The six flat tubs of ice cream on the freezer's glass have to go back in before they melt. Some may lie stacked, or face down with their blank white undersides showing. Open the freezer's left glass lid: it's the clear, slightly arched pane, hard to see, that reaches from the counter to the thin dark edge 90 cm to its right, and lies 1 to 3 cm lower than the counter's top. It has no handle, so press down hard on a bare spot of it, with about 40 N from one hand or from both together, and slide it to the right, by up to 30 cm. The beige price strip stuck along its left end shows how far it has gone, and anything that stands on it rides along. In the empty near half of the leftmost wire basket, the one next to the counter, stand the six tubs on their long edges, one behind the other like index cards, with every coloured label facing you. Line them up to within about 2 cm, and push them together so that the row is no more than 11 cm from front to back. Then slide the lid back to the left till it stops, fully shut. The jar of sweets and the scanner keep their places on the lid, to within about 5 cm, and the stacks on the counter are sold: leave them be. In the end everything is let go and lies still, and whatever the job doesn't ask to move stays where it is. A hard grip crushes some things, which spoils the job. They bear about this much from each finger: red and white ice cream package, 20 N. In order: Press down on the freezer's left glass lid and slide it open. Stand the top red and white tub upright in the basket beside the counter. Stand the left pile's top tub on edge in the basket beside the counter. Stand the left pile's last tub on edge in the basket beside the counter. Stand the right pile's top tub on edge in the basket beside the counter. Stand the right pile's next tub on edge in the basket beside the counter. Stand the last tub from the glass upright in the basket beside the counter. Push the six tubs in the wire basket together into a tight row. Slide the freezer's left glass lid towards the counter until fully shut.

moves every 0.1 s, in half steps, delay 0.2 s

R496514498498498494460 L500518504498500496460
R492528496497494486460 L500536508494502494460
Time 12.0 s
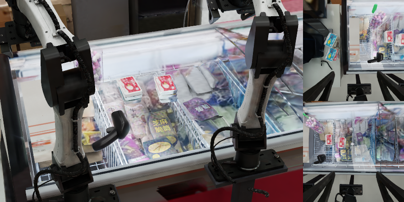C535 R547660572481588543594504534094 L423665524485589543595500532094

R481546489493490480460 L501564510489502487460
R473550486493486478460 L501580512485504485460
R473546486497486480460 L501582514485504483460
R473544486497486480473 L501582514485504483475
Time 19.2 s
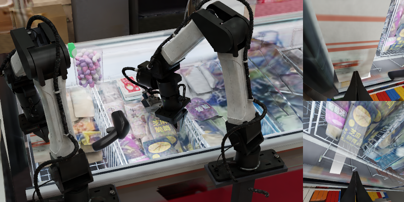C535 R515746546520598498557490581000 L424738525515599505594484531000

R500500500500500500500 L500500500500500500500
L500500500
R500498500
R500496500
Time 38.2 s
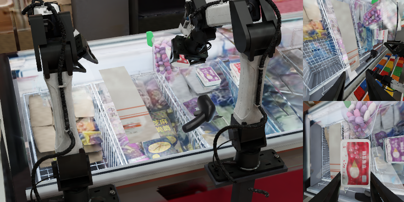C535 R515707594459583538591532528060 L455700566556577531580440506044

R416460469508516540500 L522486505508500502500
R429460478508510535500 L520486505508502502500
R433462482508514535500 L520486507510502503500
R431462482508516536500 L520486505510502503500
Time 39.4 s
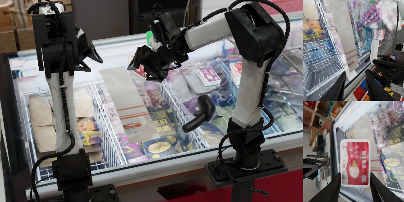C535 R482705577437566541576564514060 L459699567556577530580440507044

R455490485498514528500 L514486503508502500500
R459498484497514524500 L514486503510502503500
R463506480495510520500 L514486503510502503500
R473506486497510516500 L512488501508502500500
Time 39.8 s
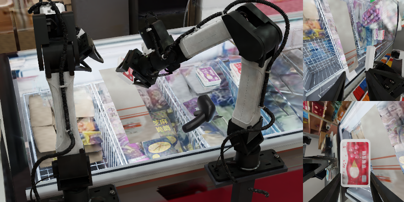C535 R474704571432559543568572509060 L459699567555577531580440507044

R478504491499508514500 L508492502
R482502495499508514500
R482502493499506512500
R482504493499506512500
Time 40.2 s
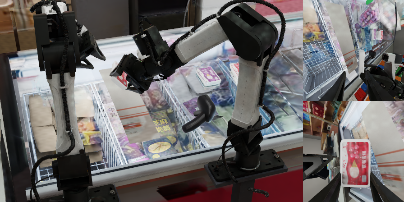C535 R471706568430558543566575505060 L461697567555577533580441504044

R482504491501504512500
R484504491501504512500
R486502493501504510500
R490498497501504510500
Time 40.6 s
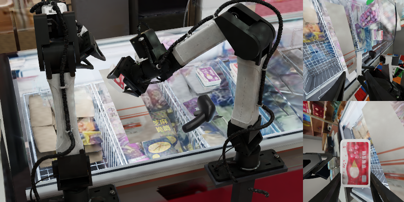C535 R469707566429557542564577503060 L461698567555577533580441504044

R492496502504504508500
R494494504504504508500
R494496502504504508500
R494494502504504508500
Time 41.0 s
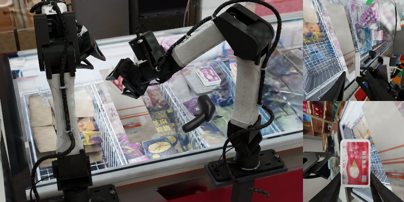C535 R468708566429557542563577502060 L461698567555577533580441504044

R494494502504504508500
R496496502504502506500
R496496502
R498496502
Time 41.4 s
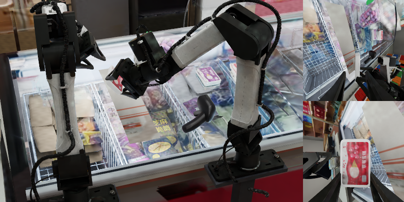C535 R468708566429556543562578502060 L461698567555577533580441504044

R498496502
hold
hold
hold
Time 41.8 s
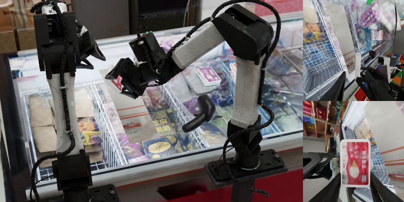C535 R467707566428554544560580502060 L461698567555577533580441504044

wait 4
L508508498
L516516499500502500500
L524522501
L526520507506502502500
L515510511508502502500
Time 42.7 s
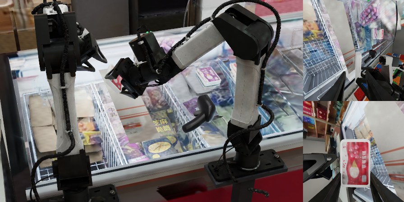C535 R467707566428553544560580502060 L463700566556577531580440504044

L511506513510500503500
L507500514510500503500
L509504513508500502500
L507498510508500502500
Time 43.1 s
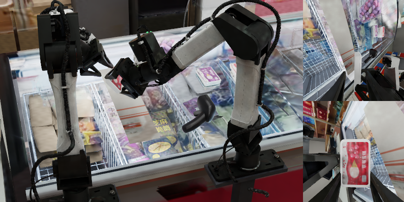C535 R467707566428553544560580502060 L466704566557577530580440503044

L507500510508500504500
L507502510508498504500
L507504510508498504500
L505502510508498504500
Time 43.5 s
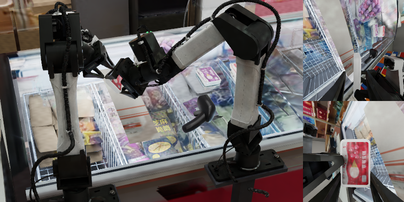C535 R467707566428553544560580502060 L469705566557576529580440501044

L499496512508498504500
L497494510508498504500
L496492508506498504500
L496492506506498504500
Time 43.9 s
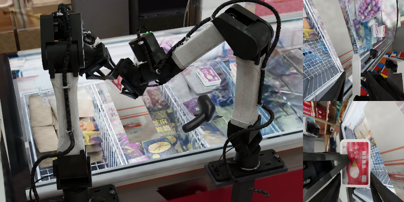C535 R467707566428554544561579502060 L470707567558576530580439500044

L496492506506498504500
L496492506506498504500
L496492506504498504500
L494494506
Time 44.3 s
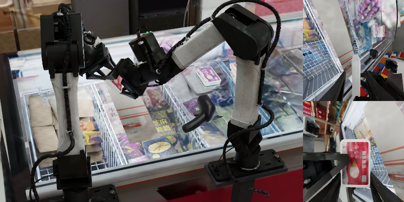C535 R467707566428554544561579502060 L470707567558576531580439500044

L494498504
L496498504
L496498504
L498496504
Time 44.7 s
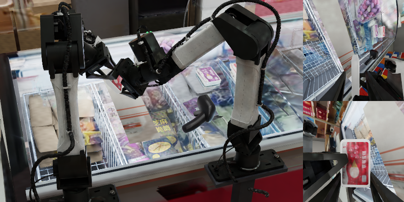C535 R467707566428554544561579502060 L470706567557576531580440500044

L498496502
L500496502
L500496502
L500496502
L500496502
L500496502
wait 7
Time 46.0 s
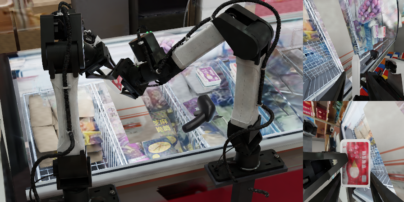C535 R467707566428554544561579502060 L470706567556576532581441500044

hold
L500502500500500500495
L500500500500500500495
L500500500500500500494
L500500500500500500494
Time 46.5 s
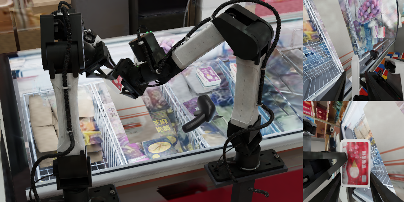C535 R467707566428554544561579502060 L470706567556576532581441500042

L500500500500500500494
L500502500500500500494
L500502500500500500494
L500500500500500500494
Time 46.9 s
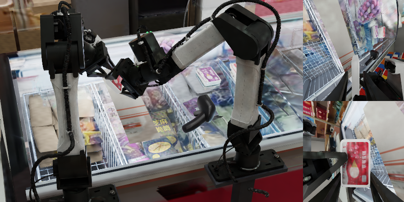C535 R467707566428554544561579502060 L470706567556576532581441500032

L500500500500500500494
L500500500500500500494
L500500500500500500494
L500500500500500500494
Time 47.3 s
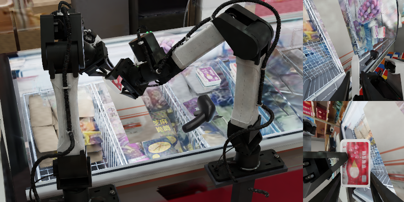C535 R467707566428554544561579502060 L470706567556576532581441500024

L500500500500500500494
L500500500500500500495
hold
hold
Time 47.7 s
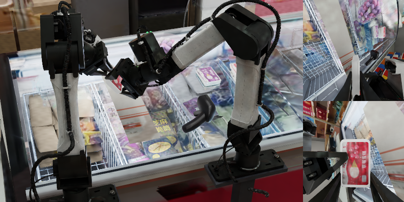C535 R467707566428554544561579502060 L470706567556577532581441500015

hold
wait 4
R500500500500500500526
R500500500500500500526
R500500500500500500515
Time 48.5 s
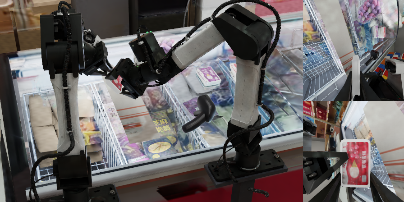C535 R467707566428554544561579502060 L470706567556577532581441500015

hold
L502502496
L502502496
R517498485496500496500 L502502496
R538498470492498492500 L500502496
R564492463491494487500 L496506492498506502500
R589488457489492483500 L491510485498512506500
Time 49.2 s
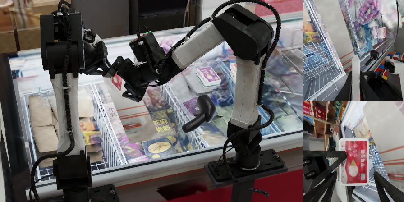C535 R468707566428555543561579502085 L470706568555576533581441500015

R578498464489492483500 L491512485498512506500
R583516491489490475500 L483514489501518510500
R588536507490488469500 L476518491503522514500
R591540515492488467500 L474522493505524514500
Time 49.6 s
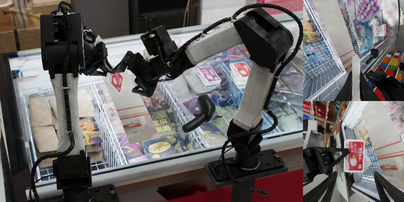C535 R475701562428556542562578503085 L470706566556577531582442497015

R587526521496486470500 L466530492505526518500
R579514522500484472500 L460540492503526520500
R578506532504484472500 L456546494503526522500
R553498521503486480500 L462548496499520518500
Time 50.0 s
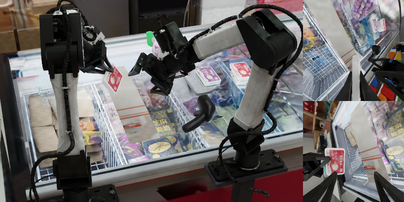C535 R487707567435566539572569503085 L468704566556578530583447484015

R553500523503484478500 L462550494499520518500
R557508527501484476500 L462550494499522518500
R572512540502486472500 L458550496501526520500
R559516527499490476500 L462548498499520518500
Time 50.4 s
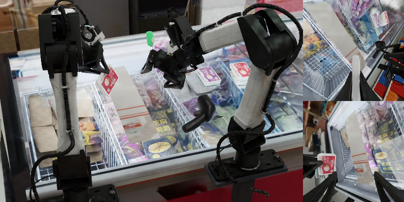C535 R498708574442571539579560509085 L464705566553580528584455470015

R557520523497488474500 L462548496499522518500
R561520525497486474500 L460548494499522520500
R574518540500488470500 L458550494499526520500
R561516527497490476500 L460548494497520518500
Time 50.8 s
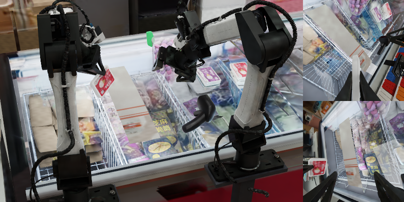C535 R507709581449576540585550514085 L461707566551582527583463459015

R557516525497488476500 L460550492497520518500
R562518529497488474500 L461550490497522518500
R576518540500488470500 L458550492499526520500
R563516527497492474500 L462548492497520518500
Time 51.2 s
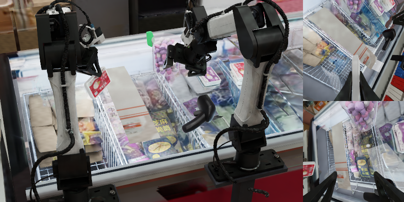C535 R516711589456580540590540519085 L457708566548584527580471448015

R563518525498490472500 L462550492497522518500
R568518530498490470500 L460550492497522518500
R582520541498492468500 L456550492499526520500
R570518530498494472500 L461550490495520518500
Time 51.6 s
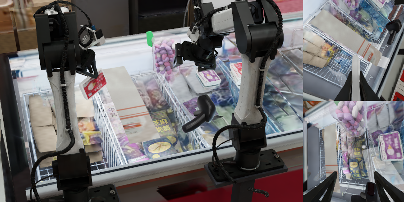C535 R524712596462583541592530525085 L454709567545586527576480438015

R567520528498492472500 L459550490497522518500
R566520532498490472500 L459550490497524520500
R572520538498490472500 L457550490499526522500
R574520536497492474500 L450554491501530524500
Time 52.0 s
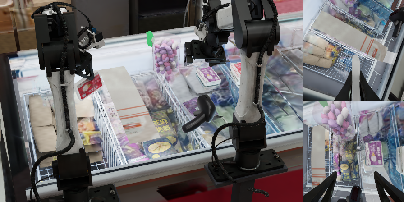C535 R532714602470585543594519528085 L451710567542587527571487431015

R568518530495492474500 L444554493504536528500
R547514515493494482500 L438564501508540531500
R530512502493496488500 L435574508512542533500
R517512489490498491500 L439598513510540531500
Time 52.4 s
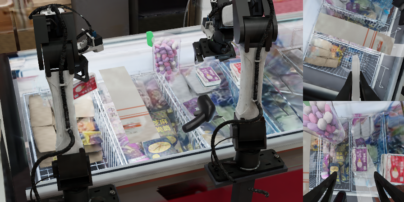C535 R542716611478587545594506533085 L446712567537589527559500419015

R513512487490500493500 L443620515506536528500
R513512485490502495500 L449626511501530522500
R513512487488504497500 L458634508495522518500
R511510489490504497500 L464634506491516512500
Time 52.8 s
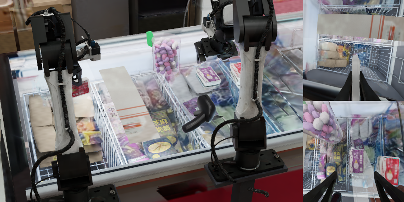C535 R544716612480587545593503536085 L440718571531590530543515411015

R508508492492504498500 L468638502489512509500
R506506494 L472642500486508505500
R502502496 L472642496484504505500
L474640495484500503500
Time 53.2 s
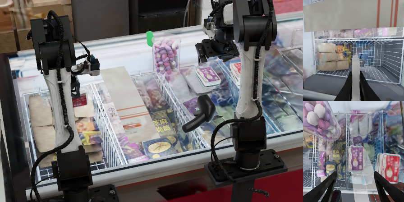C535 R545717611482589542594503535085 L437732575530591528534517407015

L474636499484500503500
L472632502486500503500
L472628506488500503500
L472628504488498503500
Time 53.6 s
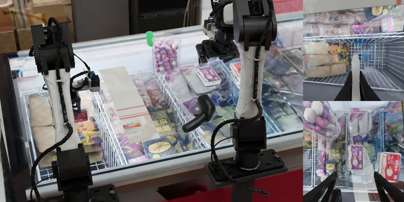C535 R545718610482590541594503535085 L436748576531592523532512406015

L474628501488498503500
L476624497488498503500
L478626491490498503500
L479628489490498503500
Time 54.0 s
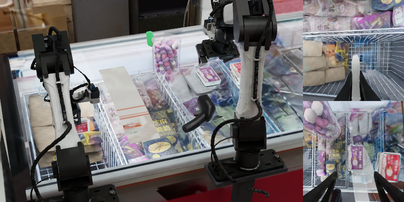C535 R545718610482590541594503535085 L435762580532592521532510406015

L479616487490498503500
L479620485490498503500
L479622481488498503500
L481614477488498503500
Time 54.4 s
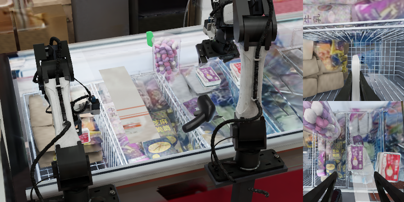C535 R545718610482590541594503534085 L434775582532593520532509406015

L484618471486498503500
L484614465486498503500
L484600467488498503500
L484592465486498503500
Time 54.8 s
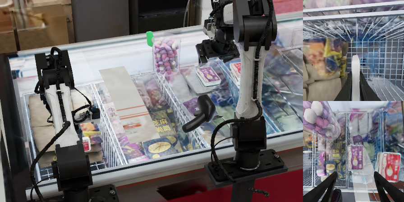C535 R545718610482590541594503534085 L434785583532593520532509406015

L484586463486498503500
L484574465488498503500
L486576457486498503500
L486576455486498503500
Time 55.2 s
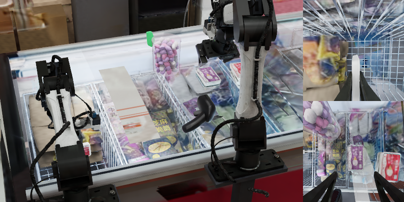C535 R545718610482590541594503534085 L434793584532593520532509406015

L486578457486498503500
L486572455486498503500
L486570457486498503500
L486568457486498503500
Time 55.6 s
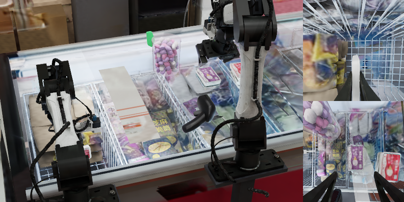C535 R545718610482590541594503534085 L434796584532593520532509406015

L486572459486498503500
L486574455486500503500
L489570451484498503500
L489564449484498503500
